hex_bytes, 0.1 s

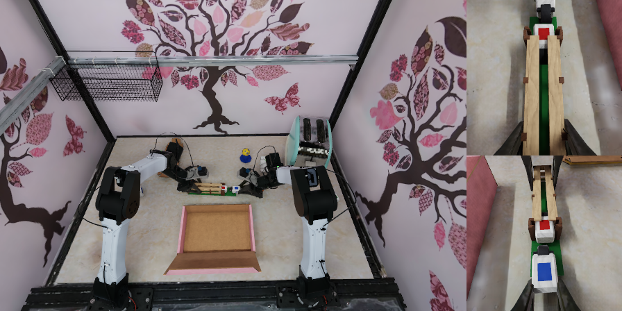R 36 849 542, -84 55 6, 7 0 100, 23. L -146 851 553, 64 76 -3, -4 0 -100, 39. Camera 879, 0 76 65, 100 0 0

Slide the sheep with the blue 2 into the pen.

7DE7FD80C8017F380DE33800800800800800800C8F
